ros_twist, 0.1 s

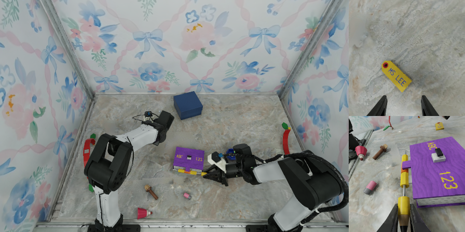R 224 -63 38, 2 91 -41, 96 -14 -25, 16. L 402 205 59, 47 38 -79, 33 -91 -24, 47. Camera -119 70 881, 62 0 -78, 0 -100 0

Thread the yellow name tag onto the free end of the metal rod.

right_twist: {linear: {x: 0.000, y: 0.000, z: 0.000}, angular: {x: 0.00, y: 0.00, z: 0.00}}
right_gripper: {position: 0.009}
left_twist: {linear: {x: -0.004, y: -0.010, z: -0.013}, angular: {x: -0.09, y: -0.17, z: 0.65}}
left_gripper: {position: 0.048}
